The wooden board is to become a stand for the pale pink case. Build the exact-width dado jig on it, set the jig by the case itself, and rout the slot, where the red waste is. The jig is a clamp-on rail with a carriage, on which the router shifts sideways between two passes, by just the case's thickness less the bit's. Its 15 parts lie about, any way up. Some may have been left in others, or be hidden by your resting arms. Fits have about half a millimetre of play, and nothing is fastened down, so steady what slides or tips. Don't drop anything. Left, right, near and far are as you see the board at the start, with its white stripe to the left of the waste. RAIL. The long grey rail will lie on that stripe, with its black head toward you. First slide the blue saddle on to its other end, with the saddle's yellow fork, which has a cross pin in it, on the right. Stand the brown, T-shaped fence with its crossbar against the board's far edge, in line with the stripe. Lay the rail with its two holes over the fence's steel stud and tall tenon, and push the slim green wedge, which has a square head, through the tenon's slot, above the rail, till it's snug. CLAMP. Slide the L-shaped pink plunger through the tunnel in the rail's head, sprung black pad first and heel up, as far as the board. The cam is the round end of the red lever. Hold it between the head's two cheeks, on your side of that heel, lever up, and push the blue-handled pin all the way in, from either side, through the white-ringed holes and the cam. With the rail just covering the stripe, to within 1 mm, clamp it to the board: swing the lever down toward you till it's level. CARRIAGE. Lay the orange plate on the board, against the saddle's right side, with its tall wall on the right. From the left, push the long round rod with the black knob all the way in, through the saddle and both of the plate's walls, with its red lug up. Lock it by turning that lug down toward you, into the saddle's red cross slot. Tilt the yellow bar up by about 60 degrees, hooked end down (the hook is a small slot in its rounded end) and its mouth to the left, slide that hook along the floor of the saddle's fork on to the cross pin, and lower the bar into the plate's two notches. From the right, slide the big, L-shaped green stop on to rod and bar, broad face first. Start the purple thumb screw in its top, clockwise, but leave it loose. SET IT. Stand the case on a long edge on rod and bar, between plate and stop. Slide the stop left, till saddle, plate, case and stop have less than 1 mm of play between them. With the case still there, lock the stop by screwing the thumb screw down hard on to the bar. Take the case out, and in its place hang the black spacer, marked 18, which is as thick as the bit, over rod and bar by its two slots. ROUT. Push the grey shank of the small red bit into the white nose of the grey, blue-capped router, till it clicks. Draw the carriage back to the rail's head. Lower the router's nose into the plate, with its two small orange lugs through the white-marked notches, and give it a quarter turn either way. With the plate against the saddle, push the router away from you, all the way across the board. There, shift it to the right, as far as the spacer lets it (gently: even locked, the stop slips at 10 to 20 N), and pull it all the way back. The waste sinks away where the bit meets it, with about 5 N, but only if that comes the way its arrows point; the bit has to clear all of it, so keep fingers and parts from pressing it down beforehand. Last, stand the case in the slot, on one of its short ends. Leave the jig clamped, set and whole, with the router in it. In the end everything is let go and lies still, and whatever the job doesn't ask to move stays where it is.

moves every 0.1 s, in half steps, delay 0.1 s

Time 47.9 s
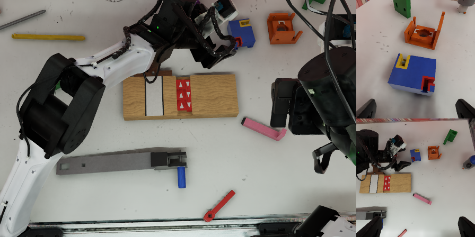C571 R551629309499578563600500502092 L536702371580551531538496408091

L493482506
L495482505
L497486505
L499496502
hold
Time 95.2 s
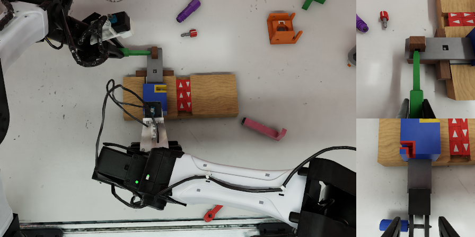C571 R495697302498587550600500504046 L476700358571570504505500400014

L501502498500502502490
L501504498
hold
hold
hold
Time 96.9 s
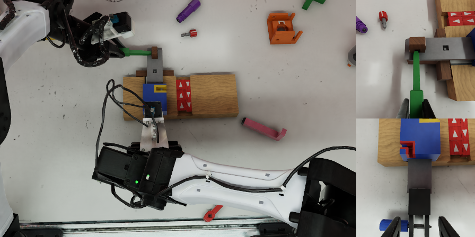C571 R495697302498587550600500504046 L476700358570571503504501400014

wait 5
L504504499
L508502498
L514504497
L520504497
L518504498
L516504496
L510504498
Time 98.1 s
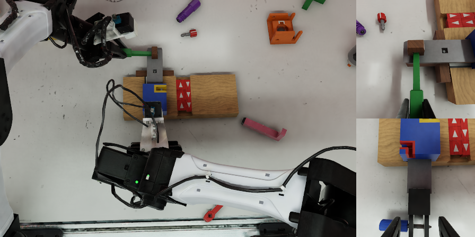C571 R495697302498587550600500504046 L477700358570571503503501400014

L508504498
L508504498
L508504498
L506504499
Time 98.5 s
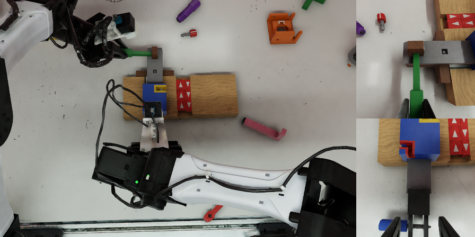C571 R495697302498587550600500504046 L478700358570571503504500400014

L506504499
L501504498
L500504498
L498504499
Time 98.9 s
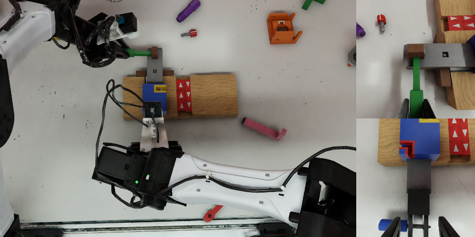C571 R495697302498587550600500504046 L479700358570571503504500400014

L498504499
L498504499
L498504499
L498504499
L498504499
L498504499
L501504498
L506504499
L510504500
L514504499
L518504500
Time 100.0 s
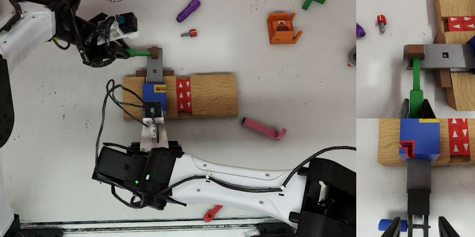C571 R495697302498587550600500504046 L479700358570571503504500400014

L523504501
L519504502
L516504500
L515504501
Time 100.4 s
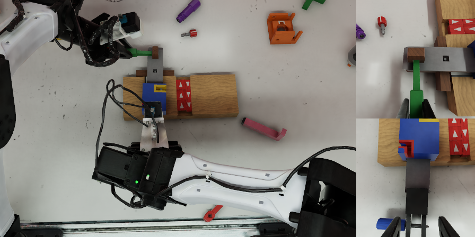C571 R495697302498587550600500504046 L480700358570571503505500400014

L514504499
L512504499
L512504499
L512504499
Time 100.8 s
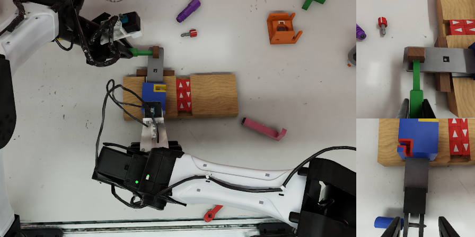C571 R495697302498587550600500504046 L481700358570571504505500400014

L510504498
L507504496
L505504495
L505504495
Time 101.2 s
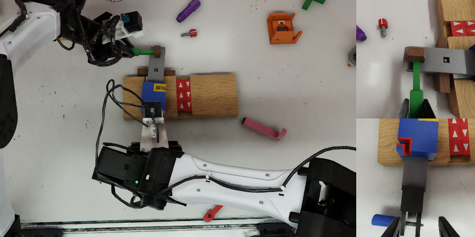C571 R495697302498587550600500504046 L482700359570571504505500400014

L505504495
L505504495
L505504495
L505504495
L505504495
L505504495
L505504495
L498502499
L493500504500500500490
L493500504
L494502501
L494502501500500500517
L494502501500500500517
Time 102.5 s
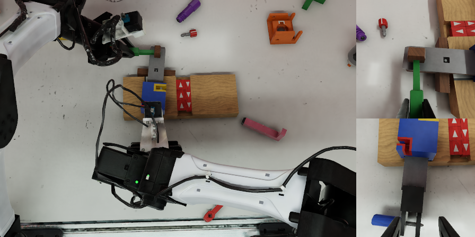C571 R495697302498587550600500504046 L482700359570571504505500400014

L494500501500500500514
L493482506
L494468510506498492500
L496468509506500492500
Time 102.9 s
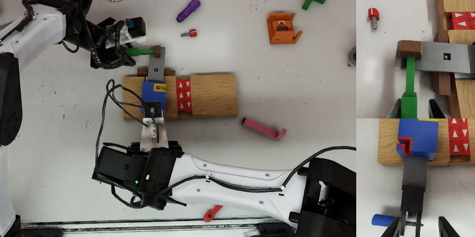C571 R495697302498587550600500504046 L482704357568574501504497400029

L485456508506500492500
L475446506506500492500
L476430504501496498540
L480420503498492500540
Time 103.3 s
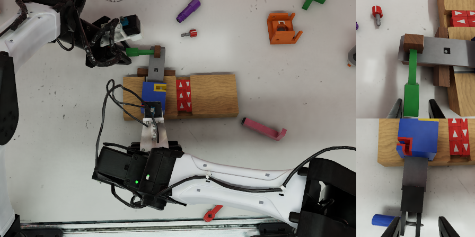C571 R495697302498587550600500504046 L479703358568573501506496400038

L504426499484474512540
L518440498471456524524
L522458497461434534515
L526470496456422538500
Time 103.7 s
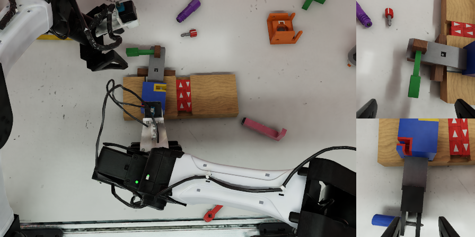C571 R495697302498587550600500504046 L478695358563577503519488402090

L518478498460412539500
L508476506464402540500
L504478509474396537500
L505476513479392534500
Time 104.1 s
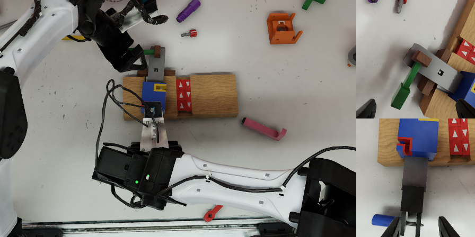C571 R495697302498587550600500504046 L483694356545589505555476420091

L503480514489390530500
L508478517496388528500
L511486520505388521500
L512488524513390518500
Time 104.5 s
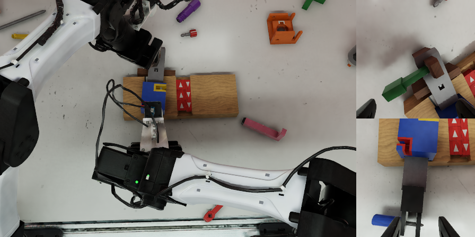C571 R495697302498587550600500504046 L485695354528595511586481452091

L505488528513418511500
L497486530514444507500
L495484530513468503500
L493486531513480503500
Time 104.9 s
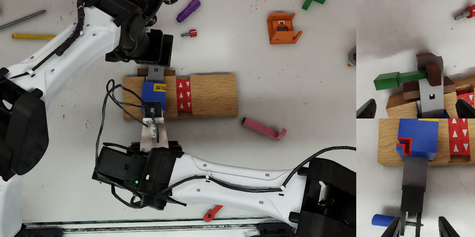C571 R495697302498587550600500504046 L487695353513597519599489489091

L496486528513488501500
L498486527513490501500
L501488522510494500500
L502490516508496500500
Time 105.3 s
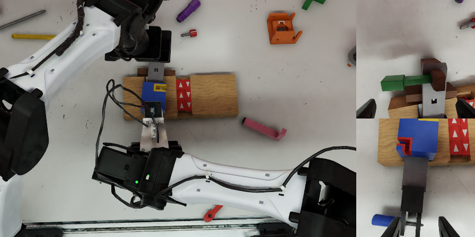C571 R495697302498587550600500504046 L487694355511597523599490495091

L500496508
hold
hold
hold
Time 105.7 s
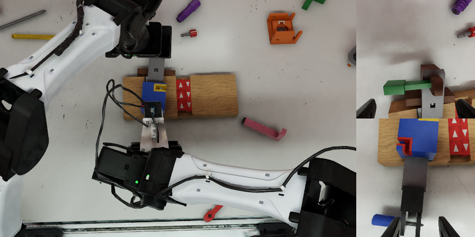C571 R495697302498587550600500504046 L487693357511596526599490497091

L501502496
L499502496
L501502496
L501502496
L499502496
hold
L499502496
L498510500
L497516505
L496520507
L498524507
L498528507496500501500
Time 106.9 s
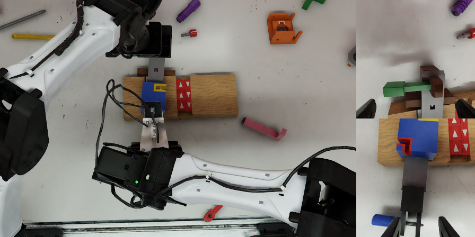C571 R495697302498587550600500504046 L487694358511596527599490497091

L498534507
L500538508
L500538508
L499532506
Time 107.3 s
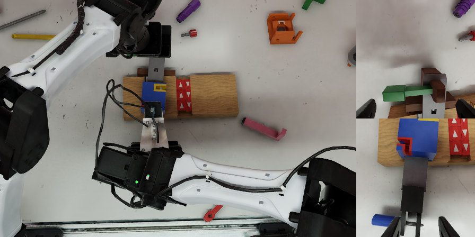C571 R495697302498587550600500504046 L487695358511596527599490497091

L499524504
L499520502
L499520502
L498520500
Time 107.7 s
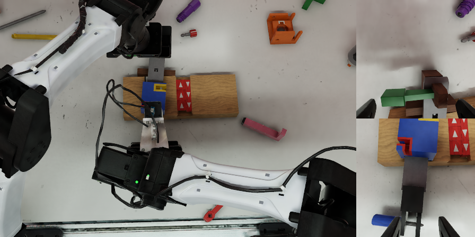C571 R495697302498587550600500504046 L487697359511596527599490497091

L500514500
L500504500
hold
hold
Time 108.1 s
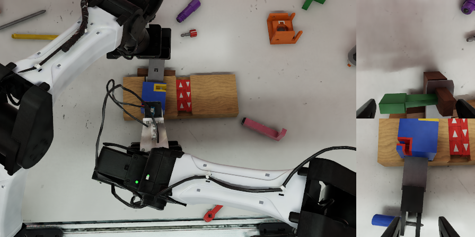C571 R495697302498587550600500504046 L487699359510596525599490497091

hold
L506498499500500500485
L512498497500500500485
L512498497500500500491
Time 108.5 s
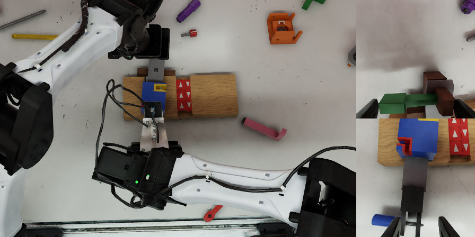C571 R495697302498587550600500504046 L487699359510596525599490497082

L514498497
L516498498
L514498499
L512498499
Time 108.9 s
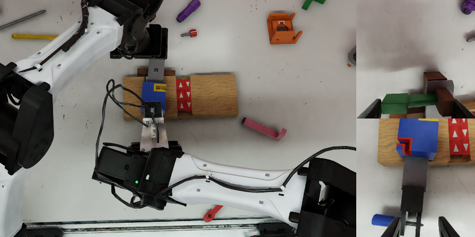C571 R495697302498587550600500504046 L487699359510596525599490497077

L512498497
L512496497
L512496497
L510496498
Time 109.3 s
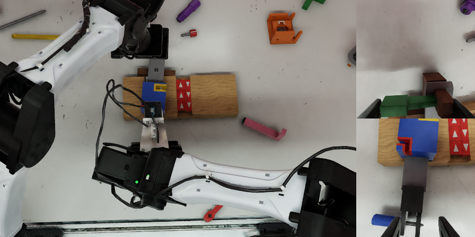C571 R495697302498587550600500504046 L487699359510596525599490496077

L503496497
hold
hold
hold
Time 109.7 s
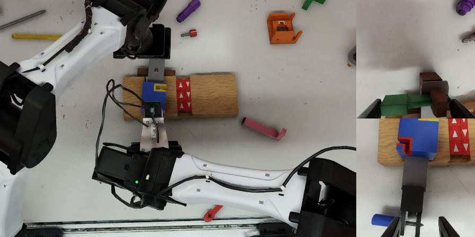C571 R495697302498587550600500504046 L488699359510596526599490497077

L500500498500500500495
L500500500500500500495
L500500500500500500494
L500498500500500500494
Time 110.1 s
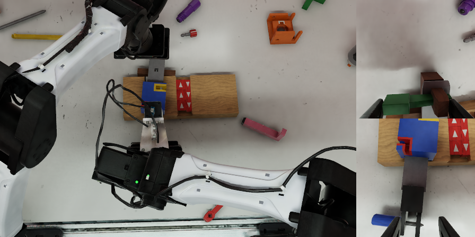C571 R495697302498587550600500504046 L488699359510596526600491497072

L500500500500500500494
L502500500500502498494
L502500500500500498494
L500500500500500498494
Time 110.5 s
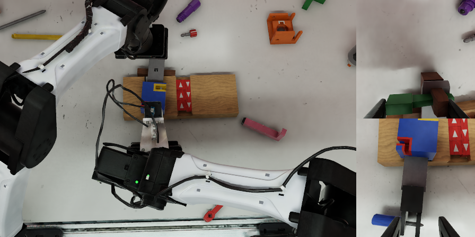C571 R495697302498587550600500504046 L488699359509596526600491497065

L500500500500500500494
L500500500500500500494
L500502500500500500494
L498502500500500500494
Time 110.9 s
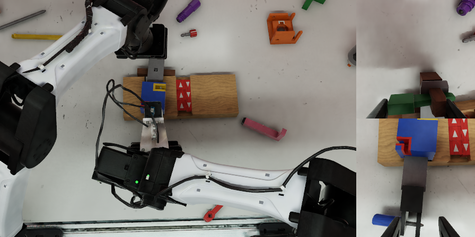C571 R495697302498587550600500504046 L488699359510596526600491497062

L500502500500500500507
hold
hold
hold
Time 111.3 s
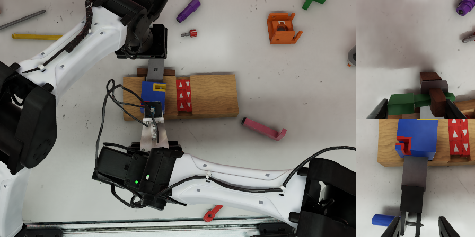C571 R495697302498587550600500504046 L488699359510596526600491497061

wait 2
L495502497500498500500
L493502496500494500500
L490502494500490500500
L489502490500488500500
L487502489498486500500
L484504485498484500500
L484504485496486501500
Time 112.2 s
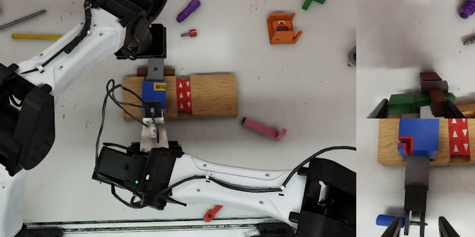C571 R495697302498587550600500504046 L488699359509596527599490501061

L486502485496490501500
L488504484495494503500
L488504484495496503500
L490504484495496503500
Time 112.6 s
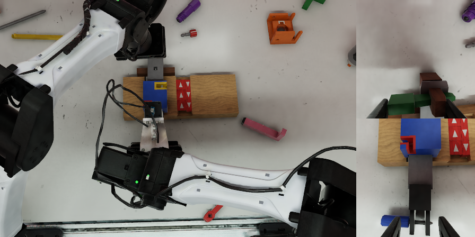C571 R495697302498587550600500504046 L487699359509595529599489505061

L488504484495496503500
L490504484495498503500
L490504486
L491502488
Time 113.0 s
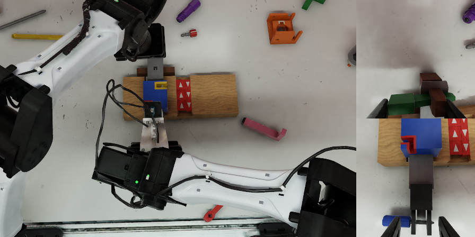C571 R495697302498587550600500504046 L487699359509595529599489506061

L493502487
L493502487
L493502489
L493502489
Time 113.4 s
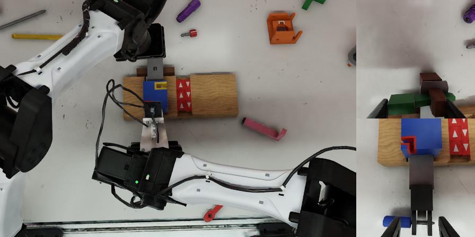C571 R495697302498587550600500504046 L487699359509595529599489506061

L494502491
L496502493
L497502495
hold
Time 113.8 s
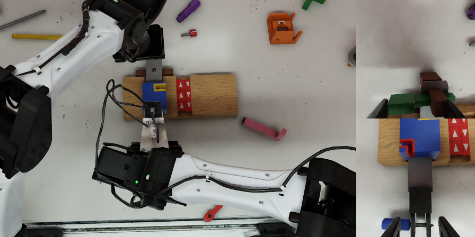C571 R495697302498587550600500504046 L486699358508596528599490507061

hold
hold
hold
L500502500500500500517
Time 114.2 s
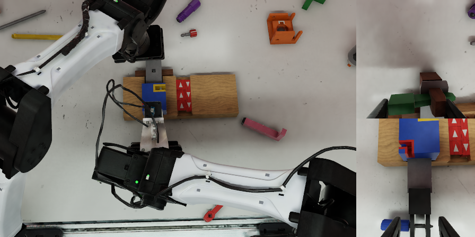C571 R495697302498587550600500504046 L486699358508596527599490507061

L500502500500500500517
L504496507503500497511
L513484528513500493500
L516484531515500492500
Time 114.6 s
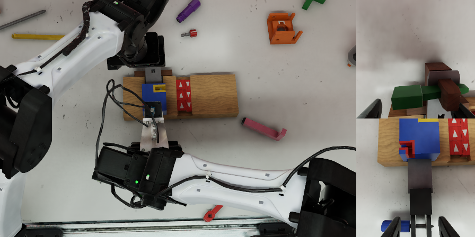C571 R495697302498587550600500504046 L484701353505598520600493507078

L517484529515500492500
L514474523513500495500
L508466515509500496500
L501454506508500498500
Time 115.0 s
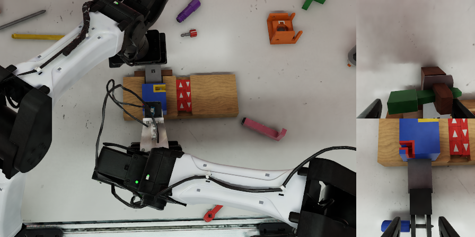C571 R495697302498587550600500504046 L485701355507597523599491507078

L500442502508500498500
L478436493508500498495
L455434486510502498495
L430434474510504500494
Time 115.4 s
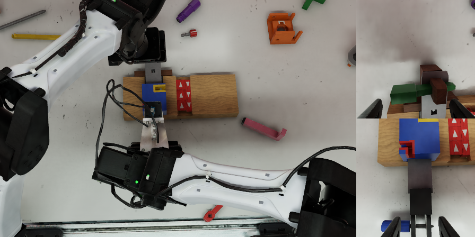C571 R495697302498587550600500504046 L485696354508597525599490506075

L414442468509506502494
L399444467511506501494
L394442462513510501494
L388438455513512503494
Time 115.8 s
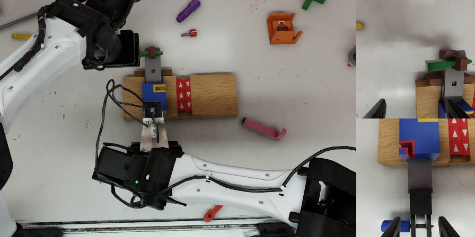C571 R495697302498587550600500504046 L471688348507596527600491504067

L386434454515514502494
L385434452516516504494
L384442446514516507494
R501480514491500498500 L383446442511518510494
